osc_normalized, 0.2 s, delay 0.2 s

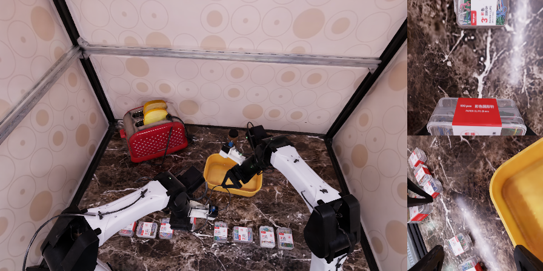R 352 -50 159, -8 58 -81, 75 -50 -43, 72. L 221 90 96, 0 -18 -98, -100 2 0, 68. Camera -44 24 859, 65 4 -76, 8 -100 2

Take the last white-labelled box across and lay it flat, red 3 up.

[0.054, 0.006, -0.041, -0.233, -0.188, 0.201, -0.52, 0.005, -0.024, -0.133, -0.022, -0.012, 0.000, 0.42]
